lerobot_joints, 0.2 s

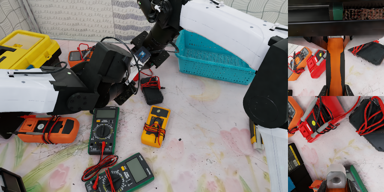R joints 39 125 123 -60 -10 70, 402 46 165, 22 42 -88, -44 -76 -47, 26. L joints -47 82 49 -3 -32 17, 338 83 165, 84 -14 -53, -44 -74 -51, 22. Camera -71 -1 560, 66 4 -75, 8 -100 1
{"right_j1.pos": 38.8, "right_j2.pos": 125.4, "right_j3.pos": 122.9, "right_j4.pos": -60.4, "right_j5.pos": -10.2, "right_j6.pos": 70.0, "right_grip.pos": 28, "left_j1.pos": -47.0, "left_j2.pos": 81.5, "left_j3.pos": 48.7, "left_j4.pos": -3.4, "left_j5.pos": -31.8, "left_j6.pos": 16.9, "left_grip.pos": 24}

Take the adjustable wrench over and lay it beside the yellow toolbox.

{"right_j1.pos": 38.7, "right_j2.pos": 125.6, "right_j3.pos": 123.2, "right_j4.pos": -60.2, "right_j5.pos": -10.3, "right_j6.pos": 70.0, "right_grip.pos": 65, "left_j1.pos": -47.0, "left_j2.pos": 81.9, "left_j3.pos": 48.9, "left_j4.pos": -3.9, "left_j5.pos": -31.8, "left_j6.pos": 16.7, "left_grip.pos": 0}
